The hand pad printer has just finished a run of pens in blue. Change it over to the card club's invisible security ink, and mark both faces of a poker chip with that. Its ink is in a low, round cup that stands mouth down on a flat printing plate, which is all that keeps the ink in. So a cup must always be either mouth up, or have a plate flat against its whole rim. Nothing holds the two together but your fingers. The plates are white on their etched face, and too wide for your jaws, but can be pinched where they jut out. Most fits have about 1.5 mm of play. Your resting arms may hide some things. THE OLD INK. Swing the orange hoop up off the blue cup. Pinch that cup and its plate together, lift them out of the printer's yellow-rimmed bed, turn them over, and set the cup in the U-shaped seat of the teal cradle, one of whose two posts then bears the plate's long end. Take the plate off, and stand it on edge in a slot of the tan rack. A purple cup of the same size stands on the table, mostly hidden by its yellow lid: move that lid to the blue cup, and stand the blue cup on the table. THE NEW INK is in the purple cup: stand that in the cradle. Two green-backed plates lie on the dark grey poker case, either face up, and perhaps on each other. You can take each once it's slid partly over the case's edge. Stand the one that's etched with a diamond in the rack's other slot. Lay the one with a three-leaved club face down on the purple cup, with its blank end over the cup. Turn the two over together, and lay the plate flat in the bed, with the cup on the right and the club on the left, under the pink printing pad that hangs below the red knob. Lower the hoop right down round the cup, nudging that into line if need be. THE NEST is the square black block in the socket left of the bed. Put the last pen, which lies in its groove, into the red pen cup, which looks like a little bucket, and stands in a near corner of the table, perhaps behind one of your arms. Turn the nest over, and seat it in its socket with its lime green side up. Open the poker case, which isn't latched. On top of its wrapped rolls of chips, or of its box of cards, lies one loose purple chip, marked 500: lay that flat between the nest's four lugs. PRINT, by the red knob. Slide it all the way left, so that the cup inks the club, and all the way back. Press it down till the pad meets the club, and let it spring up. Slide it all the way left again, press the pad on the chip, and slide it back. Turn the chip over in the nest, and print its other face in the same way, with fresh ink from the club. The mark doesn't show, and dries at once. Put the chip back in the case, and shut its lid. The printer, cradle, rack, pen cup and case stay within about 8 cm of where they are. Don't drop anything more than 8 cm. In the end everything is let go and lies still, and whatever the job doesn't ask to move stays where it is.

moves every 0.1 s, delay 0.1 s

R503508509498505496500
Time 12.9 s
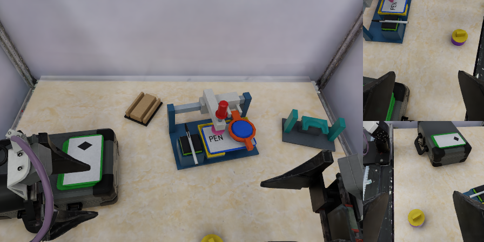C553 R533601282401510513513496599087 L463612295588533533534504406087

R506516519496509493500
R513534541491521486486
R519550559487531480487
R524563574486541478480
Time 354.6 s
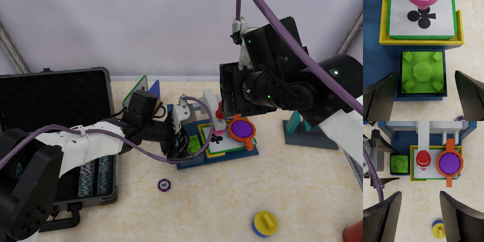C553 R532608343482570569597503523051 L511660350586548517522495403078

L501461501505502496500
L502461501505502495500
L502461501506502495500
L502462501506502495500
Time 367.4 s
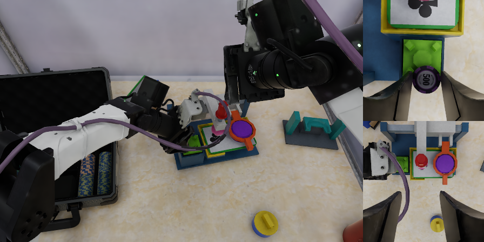C553 R532598343483570569598502522050 L507657348572568516526496403038

R500498499 L520482513509503491490
L520482513509503491490
L519482513509503491490
R500500500 L500500500500500500490
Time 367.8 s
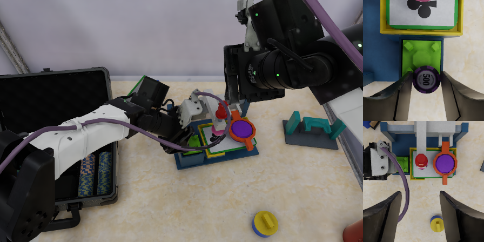C553 R532598343483570569598502522050 L507657348572567516525496403038

R500500500
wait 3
L501497500
L500495500
L500489500
L499483500
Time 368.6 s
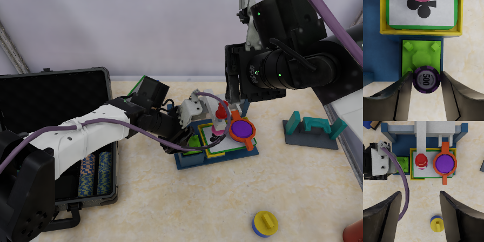C553 R533597343483570569598502522050 L507657348572567516525496403038

L499481501
L500479503
L504479507504500497490
L507479510506500496490
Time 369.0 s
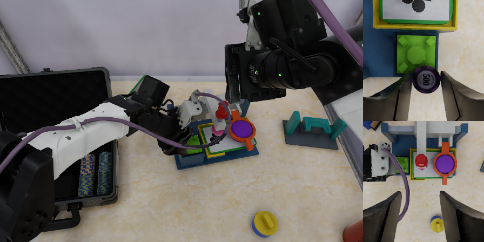C553 R533597343483570570598502522050 L506657346570570512525492403038

L513479513508500494490
L517479515510501493490
L518479515510501492490
L520479516511501491490
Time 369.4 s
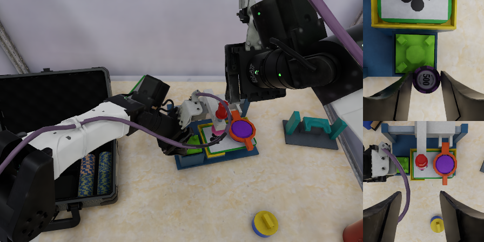C553 R532597343483570570598502522050 L506657346570570512524492403038

L520479517511501491490
L521479517512501491490
L520479517511501491490
L519479516511501491490
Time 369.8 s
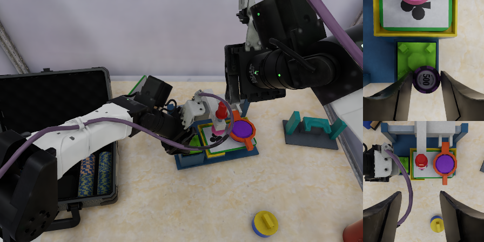C553 R533598343483570570598502522050 L509657347572568513523494403038

L518479516510501491490
L516479515510501492490
L515479514509501492490
L513480513509500493490
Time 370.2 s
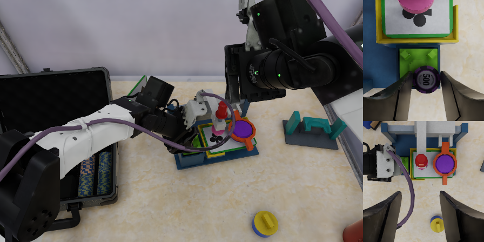C553 R533598343483570570598502522050 L511657348573567514522496403038

L513480513508500493490
L512480512508500493490
L512480512508500493490
L511480512508500494490
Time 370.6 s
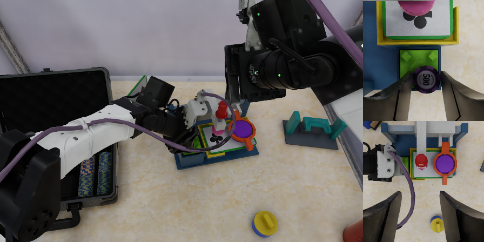C553 R533598343483570570598502522050 L511657348573566515522497402038

L509481511507500494490
L507482510506500495490
L504484509505499496490
L503486506503500497490
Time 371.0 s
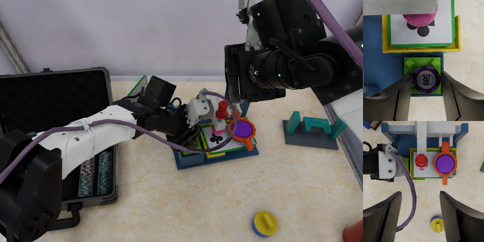C553 R532598343483570569598502522050 L513655350575564517522501402038

L501488504502500497490
L500490502
L499494501
L498496500
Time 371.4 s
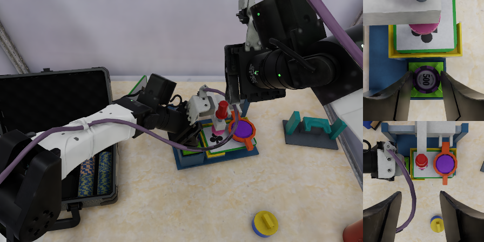C553 R532598343483570569598502522050 L514653351577561518521502402038

L498496500
L498496500
L499496499
L499497499
L499497499
L499497499
L499497499
L499498499
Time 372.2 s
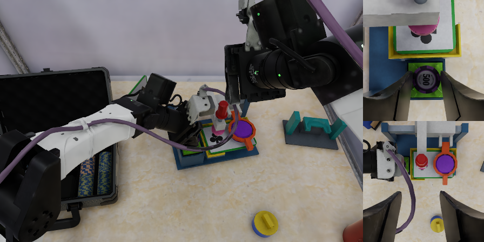C553 R532598343483570569598502522050 L515652351577561518521502402038

hold
L499502499
L499503499
L499503499
L499506498499500502490
L498509498
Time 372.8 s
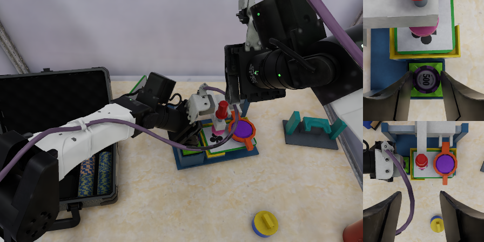C553 R532598343483570569598502522050 L515651351577561518521502402038

L497511499499499503490
L496511500
L496514500499499503490
L495516501499499503490
L495516501499499503490
L496516500499499503490
L497516500499499503490
L497516500499499503490
L496516500499499503490
L496516500499499503490
L496516500499499503490
